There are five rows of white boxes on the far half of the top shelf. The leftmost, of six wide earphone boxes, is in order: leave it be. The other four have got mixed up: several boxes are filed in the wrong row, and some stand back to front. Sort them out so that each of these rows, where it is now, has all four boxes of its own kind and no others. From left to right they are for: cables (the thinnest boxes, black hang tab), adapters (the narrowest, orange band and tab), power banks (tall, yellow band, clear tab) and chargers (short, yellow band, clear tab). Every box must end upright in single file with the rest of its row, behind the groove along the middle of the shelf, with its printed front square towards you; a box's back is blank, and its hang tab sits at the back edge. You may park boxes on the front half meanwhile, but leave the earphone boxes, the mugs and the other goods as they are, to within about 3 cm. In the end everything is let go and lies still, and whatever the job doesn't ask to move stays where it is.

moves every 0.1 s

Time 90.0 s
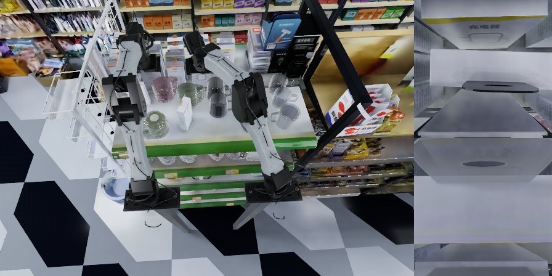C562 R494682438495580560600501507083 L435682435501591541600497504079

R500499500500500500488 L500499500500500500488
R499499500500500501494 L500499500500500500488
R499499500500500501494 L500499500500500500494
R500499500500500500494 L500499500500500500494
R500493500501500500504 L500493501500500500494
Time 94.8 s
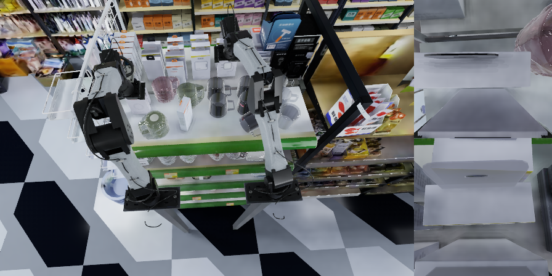C562 R525680454496581559600502505083 L424681398504593538600497499078

R501493502 L501489494503501501500
R500494502 L501489494503501501500
R500494502 L501489495504501501500
R500493502 L501489495504501501500
R500494501 L501489494503501501500
R500493502 L501489494503501501500
R500494501 L501489495504501501500
R500493501 L501489495504501501500
R500494501 L501489494503501501500
R500494501 L501489494503501501500
R500494501 L501489495504501501500
R500500501 L500496496503501501500
R499506501 L500504496502501501500
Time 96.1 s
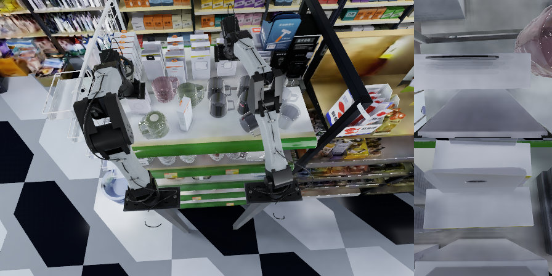C562 R525680455495579561600502505083 L424682398503592538600497499078

R500510499 L500505494
R501508496 L500505491502501500500
R501503497 L500502491
R501503495 L500503490
R501503495 L501503491
